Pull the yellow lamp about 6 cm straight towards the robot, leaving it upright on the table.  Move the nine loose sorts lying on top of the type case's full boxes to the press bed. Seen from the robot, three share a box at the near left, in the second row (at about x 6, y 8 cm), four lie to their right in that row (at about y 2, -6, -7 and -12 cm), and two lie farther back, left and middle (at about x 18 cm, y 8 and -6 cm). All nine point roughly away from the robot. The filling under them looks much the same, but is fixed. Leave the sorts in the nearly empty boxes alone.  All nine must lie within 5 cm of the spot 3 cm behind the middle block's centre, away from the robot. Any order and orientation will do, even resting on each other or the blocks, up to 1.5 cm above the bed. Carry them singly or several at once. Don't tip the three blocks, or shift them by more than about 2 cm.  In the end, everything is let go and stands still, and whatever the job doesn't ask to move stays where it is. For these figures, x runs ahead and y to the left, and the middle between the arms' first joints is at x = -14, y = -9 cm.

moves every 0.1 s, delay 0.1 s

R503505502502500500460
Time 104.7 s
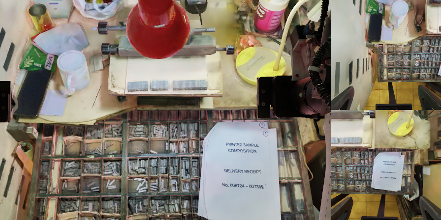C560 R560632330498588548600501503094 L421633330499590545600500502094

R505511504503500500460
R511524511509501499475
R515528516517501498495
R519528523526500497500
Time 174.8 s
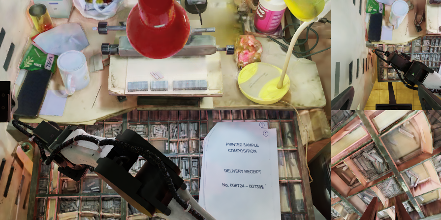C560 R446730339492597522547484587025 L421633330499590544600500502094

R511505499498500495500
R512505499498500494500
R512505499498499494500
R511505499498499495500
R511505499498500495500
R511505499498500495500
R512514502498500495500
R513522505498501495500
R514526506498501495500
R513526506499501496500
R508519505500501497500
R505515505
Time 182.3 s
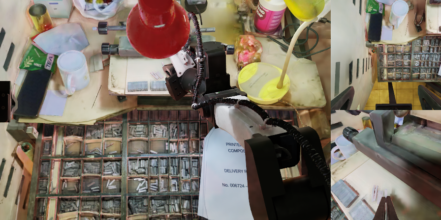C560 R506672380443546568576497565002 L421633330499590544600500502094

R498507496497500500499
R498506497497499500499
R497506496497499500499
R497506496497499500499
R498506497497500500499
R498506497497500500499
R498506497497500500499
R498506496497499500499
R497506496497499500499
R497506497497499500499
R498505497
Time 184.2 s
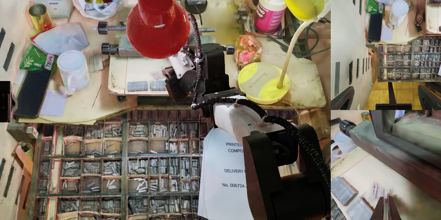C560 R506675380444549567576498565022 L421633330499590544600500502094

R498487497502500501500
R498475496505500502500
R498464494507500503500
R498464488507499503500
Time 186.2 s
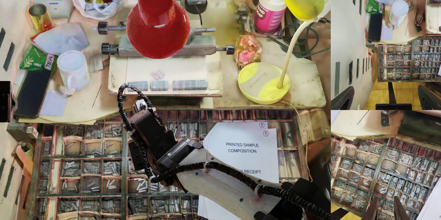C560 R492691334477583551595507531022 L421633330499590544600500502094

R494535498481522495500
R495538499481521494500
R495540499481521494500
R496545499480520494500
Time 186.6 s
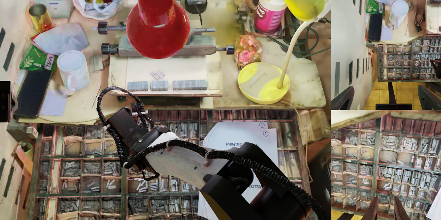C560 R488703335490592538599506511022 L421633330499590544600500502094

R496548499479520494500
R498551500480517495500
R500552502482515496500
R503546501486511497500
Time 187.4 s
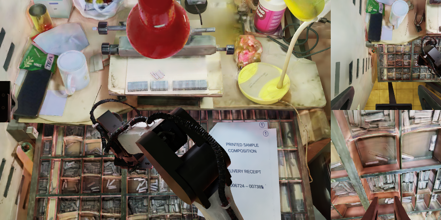C560 R485730337505598517600497491022 L421633330499590544600500502094

R498503504
R499501502
hold
hold
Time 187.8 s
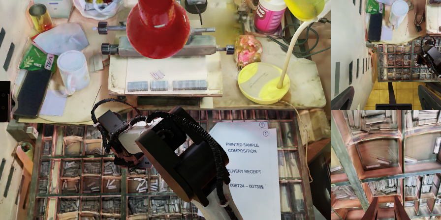C560 R485731338503598517600498490022 L421633330499590544600500502094

hold
hold
R502502500
R502502499
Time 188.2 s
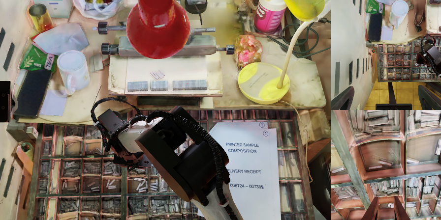C560 R484731339502598517599500490022 L421633330499590544600500502094

R503502497
R502501497
R502501497
R502501497
R503501497
R503501497
R503501497
R502501497
R503501497
R503501497
R503500497
R502500497
R503501497
R503500497
R502500497
R502500497
R500507499500501499500
R498513501501500500500
R497517502
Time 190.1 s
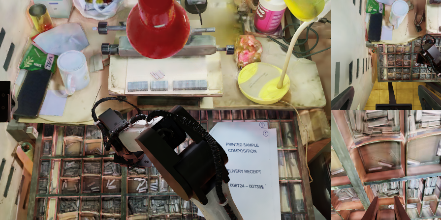C560 R484733339503599516599499489022 L421633330499590544600500502094

R497517502
R496514504
R495511506503500502500
R496509505503500502500
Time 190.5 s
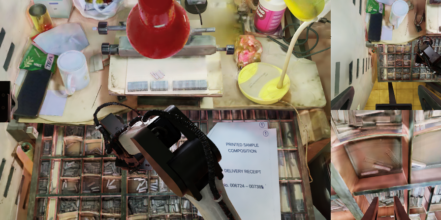C560 R485738338503599515599498489022 L421633330499590544600500502094

R496507505503500502500
R498506503502500501500
R501506501501500500500
R504510498499501499500
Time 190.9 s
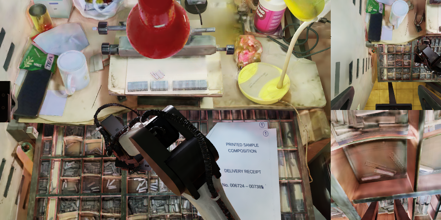C560 R484739339502599516599500489022 L421633330499590544600500502094

R507514495498501498500
R507514495498501498479
R506514495499501498479
R509514495499501496493
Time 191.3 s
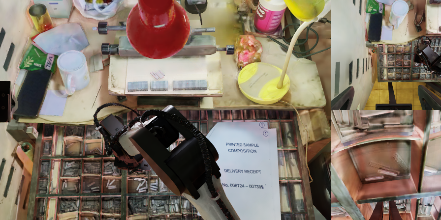C560 R483739339501599517599501489002 L421633330499590544600500502094

R511514494498501496500
R511514494498500496500
R511514494498500496500
R511514494498500496499
R511514494498500496499
R510514494498500496499
R511514494498500496499
R511514494498500496499
R510514494498500496499
R510514494498500496499
R511514494498500496499
R505501495499500498499
R500488496500500500499
R498470494502499501499
R497453492504498502499
R499430491510493505499
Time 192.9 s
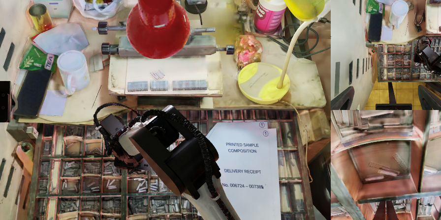C560 R484738339501599516599501489002 L421633330499590544600500502094

R498413491517488507499
R499411493521483507499
R499417497525480506499
R503426503527480505499
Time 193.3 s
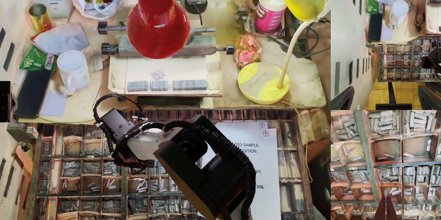C560 R484714336489595529599511499002 L421633330499590544600500502094

R506431505528480505499
R508430509530480505499
R509428512531480505499
R512426515533480505499
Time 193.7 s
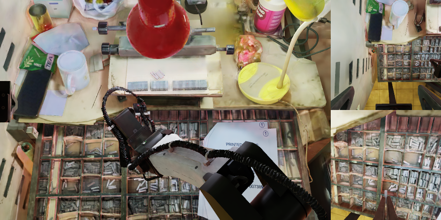C560 R487697335476586545597516521002 L421633330499590544600500502094

R516427518533480505499
R519428519533480505499
R518429518533479504499
R518431520533478503499
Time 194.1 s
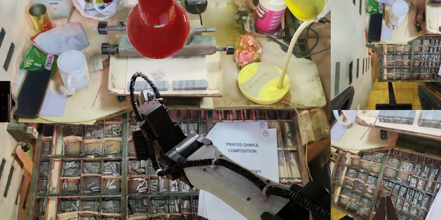C560 R496680341465571561592513537002 L421633330499590544600500502094

R517433521533477502499
R516437531533476502499
R514440538533475501499
R507447552531476501499
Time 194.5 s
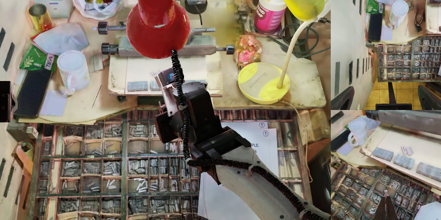C560 R507667351455556569585506552002 L421633330499590544600500502094

R499451566529477501499
R492463568524481500499
R491472562520486500499
R489483546517489500499
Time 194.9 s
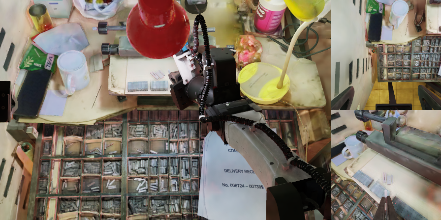C560 R509664373445548569578500562002 L421633330499590544600500502094

R490490536516492501499
R492493523514494501499
R493490516513495501499
R493498503506497500499
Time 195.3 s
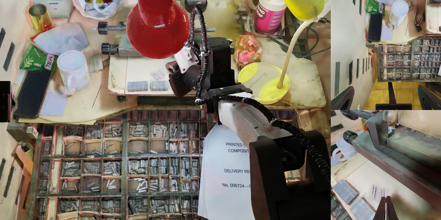C560 R507671381443547567576499565002 L421633330499590544600500502094

R494510492499499499499
R495509492
R497508493
R498504495
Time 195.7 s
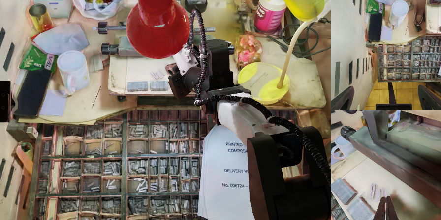C560 R507673380443548566576500565002 L421633330499590544600500502094

R498502496
R498502496
R497502496
R497502496
R498500497
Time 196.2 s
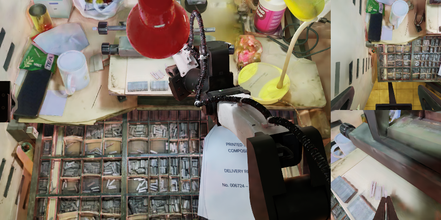C560 R508674380443549566576501565002 L421633330499590544600500502094

R497497498
R497497498
R497497499
R497497499
R497497498
R497497499
R497497499
R497497499
R497497499
R497497499
R497497499
R498496499
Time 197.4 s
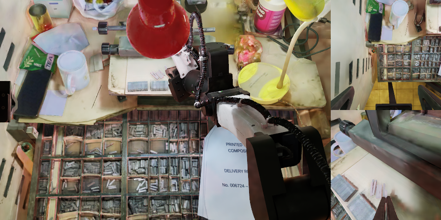C560 R507675379443550565576501565002 L421633330499590544600500502094

R499494501503500500499
R499493502503500500499
R499491502504500500499
R499491502504500500499
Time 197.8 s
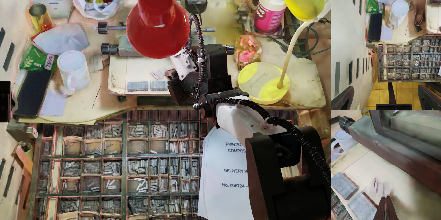C560 R507675379444550565576501565002 L421633330499590544600500502094

R500491502504500500499
R500491503503500500499
R500491503504500500499
R500490503504500501499
R500491503503500501529
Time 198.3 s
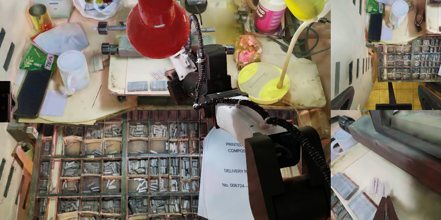C560 R507676379444551565576501565002 L421633330499590544600500502094

R500492503503500500529
R500484502505499501519
R500475501507499501500
R500464500510499502500
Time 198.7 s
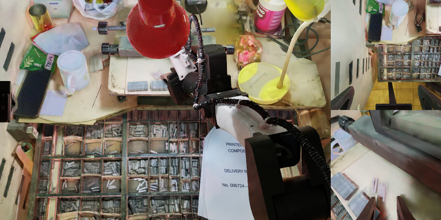C560 R507676379444551565576500565030 L421633330499590544600500502094

R500452499513500502500
R502452494512499502500
R504458490510499502500
R508472477507499501500
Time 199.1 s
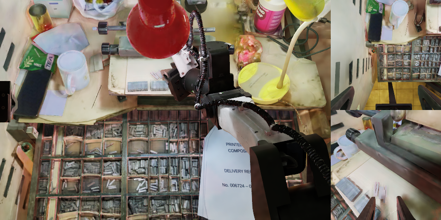C560 R507667378443545569576497565030 L421633330499590544600500502094

R512484466505499501500
R514490457504499501500
R513489456506499501500
R513488463507499501500
